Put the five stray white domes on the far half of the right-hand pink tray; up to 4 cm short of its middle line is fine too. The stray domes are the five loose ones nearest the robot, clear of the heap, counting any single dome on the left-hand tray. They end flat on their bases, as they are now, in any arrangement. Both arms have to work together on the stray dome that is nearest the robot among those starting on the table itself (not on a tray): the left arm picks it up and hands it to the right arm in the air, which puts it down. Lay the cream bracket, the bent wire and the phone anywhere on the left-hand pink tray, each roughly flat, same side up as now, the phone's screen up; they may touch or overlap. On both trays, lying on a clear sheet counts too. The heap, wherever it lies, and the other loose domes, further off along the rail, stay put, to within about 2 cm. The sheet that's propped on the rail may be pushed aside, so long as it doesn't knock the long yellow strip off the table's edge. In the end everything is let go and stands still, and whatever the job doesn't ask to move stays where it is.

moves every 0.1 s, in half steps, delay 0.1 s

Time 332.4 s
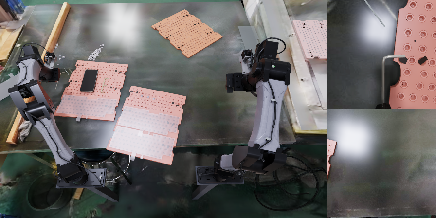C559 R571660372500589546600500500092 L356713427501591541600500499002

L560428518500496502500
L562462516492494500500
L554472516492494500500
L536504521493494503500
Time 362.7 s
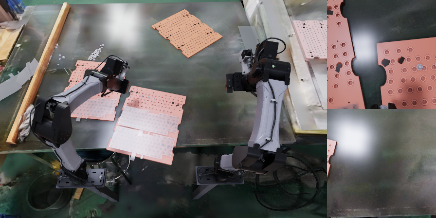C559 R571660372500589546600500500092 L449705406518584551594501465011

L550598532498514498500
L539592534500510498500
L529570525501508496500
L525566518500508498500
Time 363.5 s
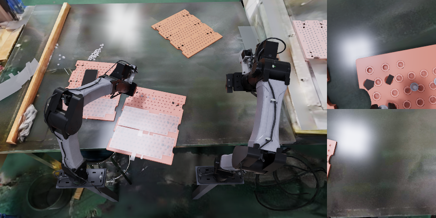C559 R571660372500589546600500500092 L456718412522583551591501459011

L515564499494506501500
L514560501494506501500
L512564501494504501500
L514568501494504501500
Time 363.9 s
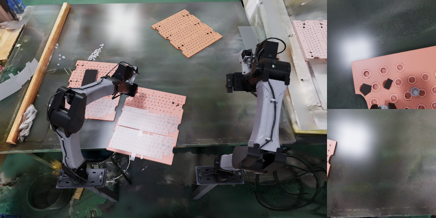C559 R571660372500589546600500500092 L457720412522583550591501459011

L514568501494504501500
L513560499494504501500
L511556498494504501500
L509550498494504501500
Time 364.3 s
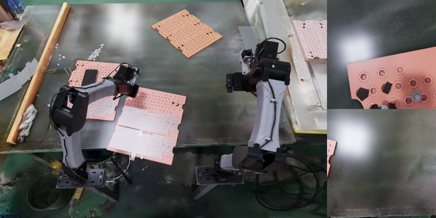C559 R571660372500589546600500500092 L458723413522584550591501458011

L509550498494504501500
L509550496494504501500
L509550496494504501500
L507550495494504501500
L507550495494504501500
L509550496494504501500
L507550495494504501500
L507550495494504501500
L507550495494504501500
L507550495494504501500
L507550495494504501500
L506546493494504501500
L506532493496504501500
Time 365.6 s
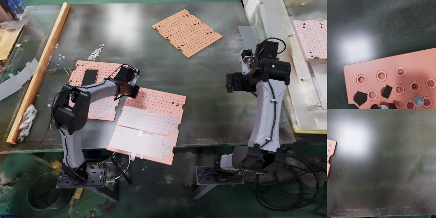C559 R571660372500589546600500500092 L458727413522584549591501458011

L505510497
L506500501
L504500501
hold
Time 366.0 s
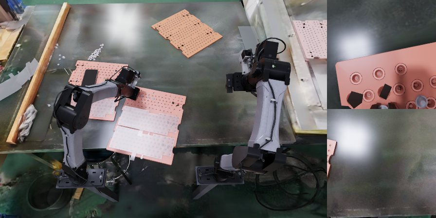C559 R571660372500589546600500500092 L459729413522585548590501457011

hold
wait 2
L502502498500500500515
L502502498498500500515
L500502498498500500509
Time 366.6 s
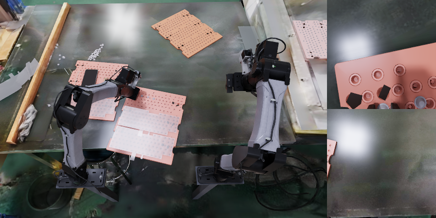C559 R571660372500589546600500500092 L459729413523585548590501457021

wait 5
L501468504507500497500
L503436507514500493500
L495400513521498490500
L489364520528496486500
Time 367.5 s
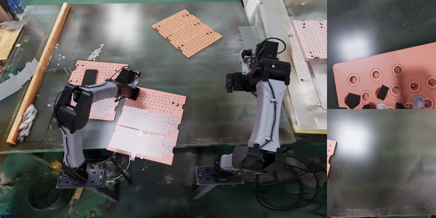C559 R571660372500589546600500500092 L459728412523585548590500456025

L454348520532488485500
L422356517530480486500
L394400506518474492500
L387436501510470494500
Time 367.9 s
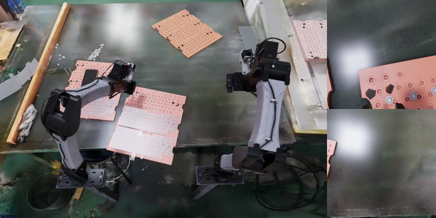C559 R571660372500589546600500500092 L454712414526577559592500460025

L394462490503472497500
L427470487503478497500
L425466487503478497500
L418462483503476497500
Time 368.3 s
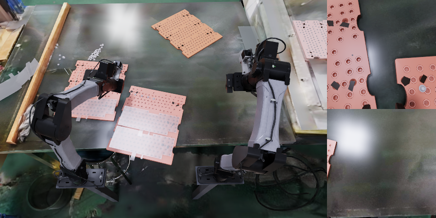C559 R571660372500589546600500500092 L441710414519577561595500470025

L400462481503470497500
L419462486503476497500
L422464484503476497500
L418468481500476498500
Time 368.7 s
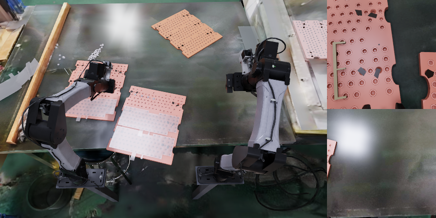C559 R571660372500589546600500500092 L429709412514577562598499479025

L401470475498472498500
L421468480500476498500
L423470476501476496500
L422472474501476496500
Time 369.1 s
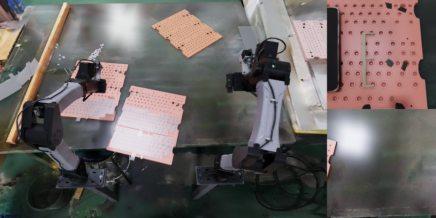C559 R571660372500589546600500500092 L417709411507578562599499489025

L402474471498472498500
L423470476500476498500
L429472471500478498500
L428474465500476498500
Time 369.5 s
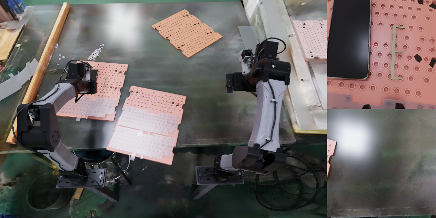C559 R571660372500589546600500500092 L405709409501580560600499500025

L408474461500472498500
L426474467500476498500
L431474462500476498500
L432476456500474498500
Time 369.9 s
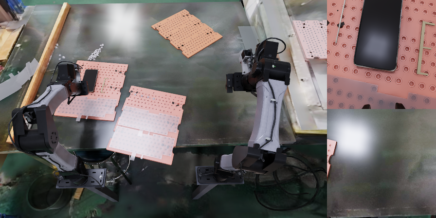C559 R571660372500589546600500500092 L394708405495581559599499511025

L416478446498470498500
L432478456500474498500
L434478456500474498500
L433480452498472500500
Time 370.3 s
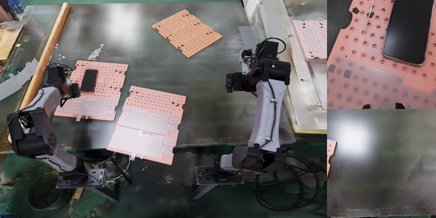C559 R571660372500589546600500500092 L384709400489582556598499521025

L416480444498468500500
L435478454500472500500
L435480452500472500500
L432482449498472500500
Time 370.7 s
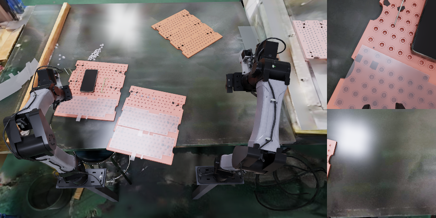C559 R571660372500589546600500500092 L374709395483583553595499532025

L415482442498466502500
L434480450500472502500
L436488459500472502500
L430496464498472502500
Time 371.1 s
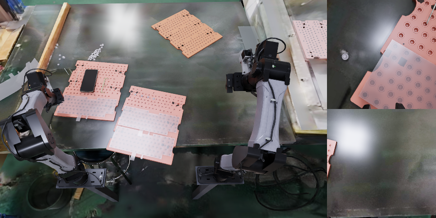C559 R571660372500589546600500500092 L363710390478585549590499543025

L433498468498472502500
L441512480498478502500
L449520497499486504500
L450526511501488504500
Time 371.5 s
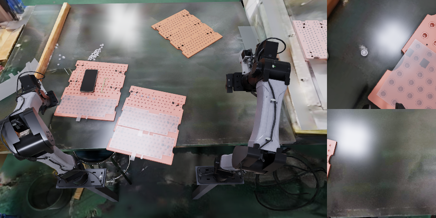C559 R571660372500589546600500500092 L356713386475586545586498550025

L448524521505490507500
L453520526506492508500
L455510527508494508500
L457502525508494508500
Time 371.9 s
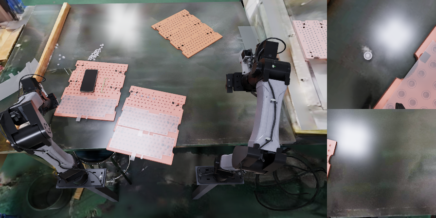C559 R571660372500589546600500500092 L353721388476588542585499552025

L461490520508494508500
L463486520508494510500
L463482520510494510500
L463484520508494510500
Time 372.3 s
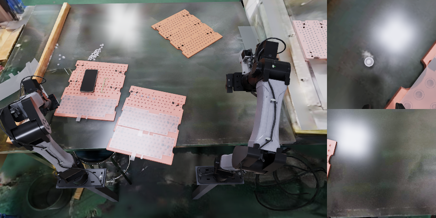C559 R571660372500589546600500500092 L351725389475588542585499553025

L463486520508494508500
L463488518506494508500
L461486518508494510500
L463480516508496510500
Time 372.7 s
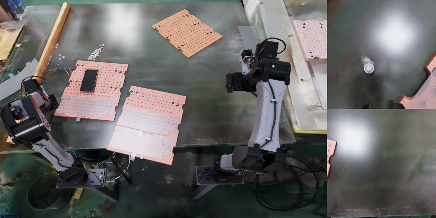C559 R571660372500589546600500500092 L350727391475587542585499553025

L468476515508496510500
L469474511506496508500
L471474510506494508500
L471476510506494508500
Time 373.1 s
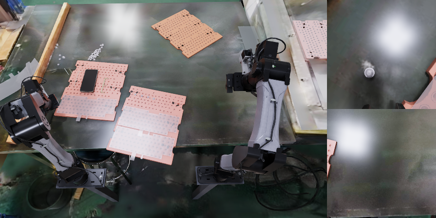C559 R571660372500589546600500500092 L349727392475587543585499553025

L472476508506494508500
L472478508505494507500
L473478508505494507500
L473478508505494507500
L474476506505494507500
L473476508505494507500
L473476508505496507500
L474476506505496507500
L474478506505494507500
L474478506505494507500
L474478506505494507500
L474478506505494505500
L474478506505494505500
L474478506505494507500
L474478506505494507500
L474478506505494507500
L474478506505494507500
L474478506505494507500
L474478506505494505500
L474478506505494505500
L474478506505494507500
L471486510505494507500
L466494513505494507500
L463500518506494508500
L461500520506494508500
L458496523508494508500
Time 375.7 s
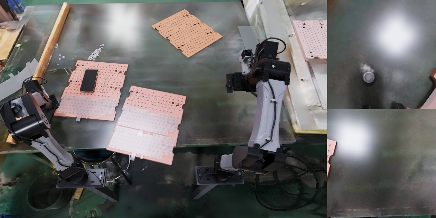C559 R571660372500589546600500500092 L348730392475587542585499553025

L458492523508494508500
L460486522508496508500
L465488517506496508500
L468494513506496508500
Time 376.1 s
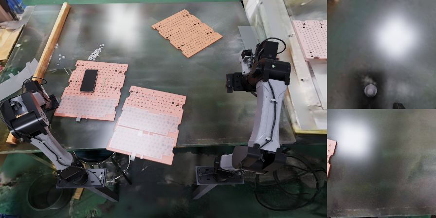C559 R571660372500589546600500500092 L346732395474586543585499553025

L469498511505496505500
L472502508503496505500
L475508502500496502500
L480510497
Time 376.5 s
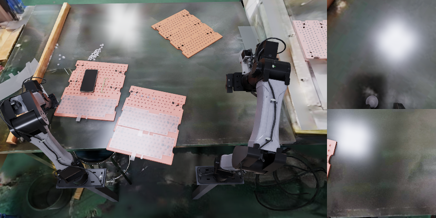C559 R571660372500589546600500500092 L344732397473585545585499553025

L482510496
L483510492496496499500
L485510493496494499500
L486510491496494499500
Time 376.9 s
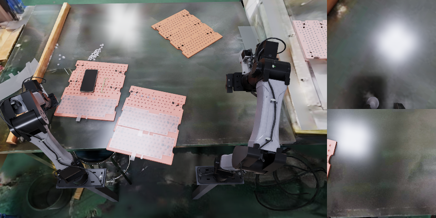C559 R571660372500589546600500500092 L344732398472584546585499553025

L486510491496494499500
L486510491496494499500
L486510489496494499500
L486510489496496499500
L486510489496494499500
L486510489496494499500
L486510489496494499500
L486510489494496499500
L486510489496494499500
L488510489496496499500
L491510488494496499500
L491510488494496499500
L491510488494496499484
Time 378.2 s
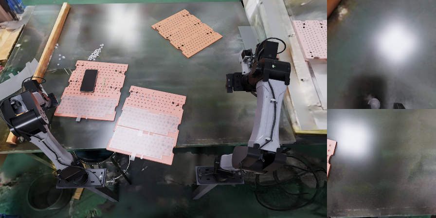C559 R571660372500589546600500500092 L343732398472584546585499553025

L491510488494496499484
L492510490494496499492
L501510494
L502510492
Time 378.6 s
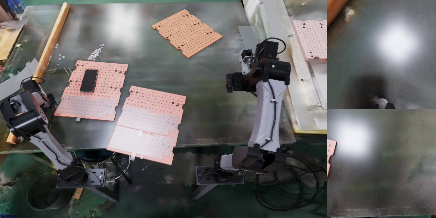C559 R571660372500589546600500500092 L342732397471584546584500554009

L502510490
L502510490
L502510490
L502510490
L502510490
L503486495500500500500
L502462498505500503500
L500440502511500507500
L499418506516500510500
L498396510520500513500
L496378516525500518500
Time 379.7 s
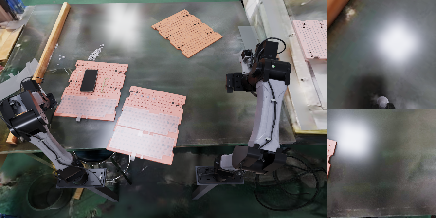C559 R571660372500589546600500500092 L342731397471584546584500554009

L497396514523500516500
L497420512518500512500
L499442506512500509500
L501450506511500507500
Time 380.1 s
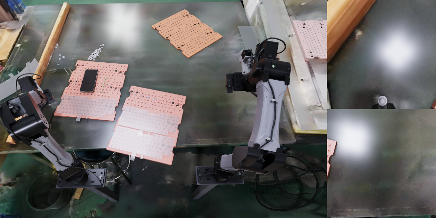C559 R571660372500589546600500500092 L341723398468580550584500554009

L501450506511500507500
L500448508512500509500
L498448508512500509500
L498448508512500509500
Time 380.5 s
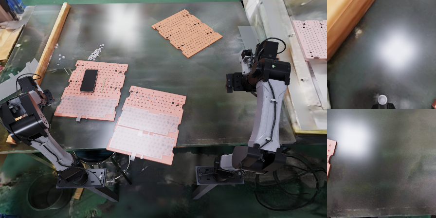C559 R571660372500589546600500500092 L341723398468580550584500554009

L498448508512500509500
L500448508512500509500
L498448508512500509500
L498448508512500509500
L498448508512500509500
L498448508512500509500
L498448508512500509500
L498452508513500507500
L499462506509500506500
L499482504505500503500
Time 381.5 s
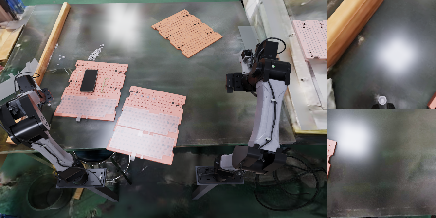C559 R571660372500589546600500500092 L341718399466578553584500554009

L500494502
L502496502
L502496502
L502496502
L501496504
L500496502
L499496504
L500496502502500500517
L501496504502500500517
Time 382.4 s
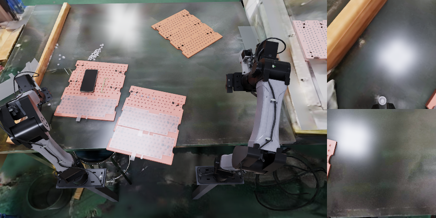C559 R571660372500589546600500500092 L341717399466577554584500554013

L501496504502500500509
L499496504
L499496504
L501494504
L516496483497500497500
L531496462489500493500
L544500444482498488500
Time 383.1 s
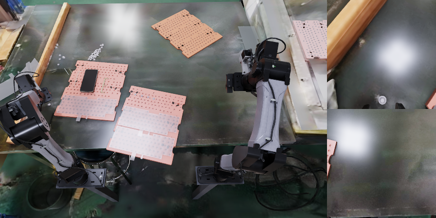C559 R571660372500589546600500500092 L342717398466578553584500554025

L546506443478498487500
L537512453480498487500
L521530470484498490500
L507538485487496493500
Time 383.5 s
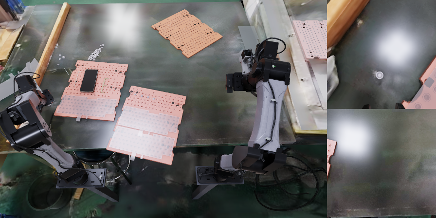C559 R571660372500589546600500500092 L347716392470582548584500554025

L499540494493496494500
L499538496493496496500
L496542499493496496500
L493542505495496497500
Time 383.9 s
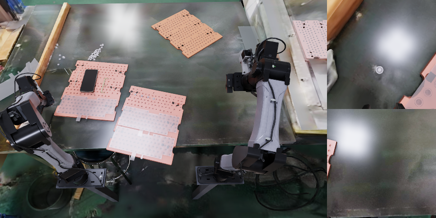C559 R571660372500589546600500500092 L347717391470583547584500554025

L490542508495496497500
L488540509
L485538511
L485532513
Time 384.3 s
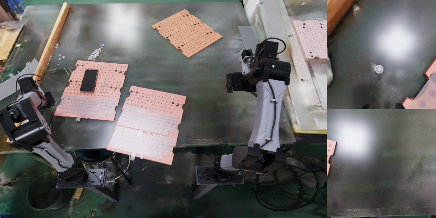C559 R571660372500589546600500500092 L347721391472585545584500554025

L487524511
L489518512
L490516510
L490516510
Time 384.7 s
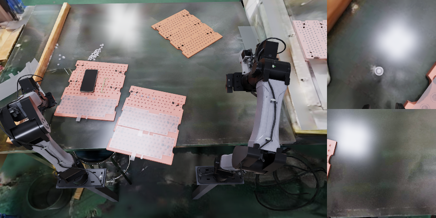C559 R571660372500589546600500500092 L347722391472585545584500554025

L490516508
L492516508
L492516508
L492516508
L490516508
L490516508
L492514508
L492508508
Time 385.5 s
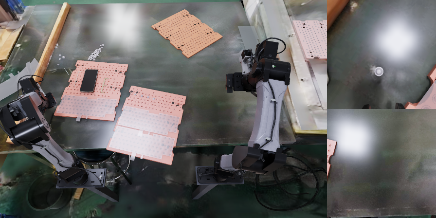C559 R571660372500589546600500500092 L347723392472585544584500554025

L492506508
L490506506
L490506506
L492504506
L492502506
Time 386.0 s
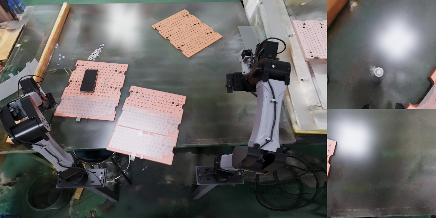C559 R571660372500589546600500500092 L347724392472585544584500554025

L492502506
L492502506
L492502506
L492502506
L492502506
L492502506
L492502506
L492500506
L495496505
